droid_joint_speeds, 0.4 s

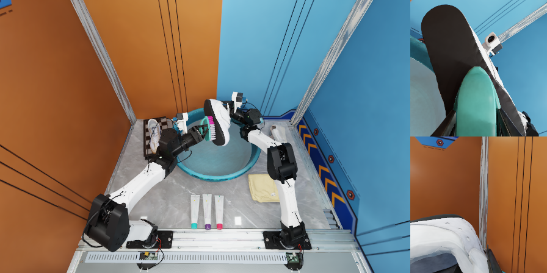R joints 18 135 109 62 -50 27, 535 4 340, 27 89 36, 96 -29 2, 21. L joints -25 76 56 25 24 -56, 373 58 340, 66 -75 3, -45 -36 82, 43. Camera -124 57 882, 64 1 -77, 1 -100 0

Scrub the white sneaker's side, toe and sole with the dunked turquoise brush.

[0.00, 0.01, 0.00, 0.01, 0.01, 0.01, 1.00, 0.24, 0.39, 0.44, -0.07, 0.23, -0.01, 1.00]
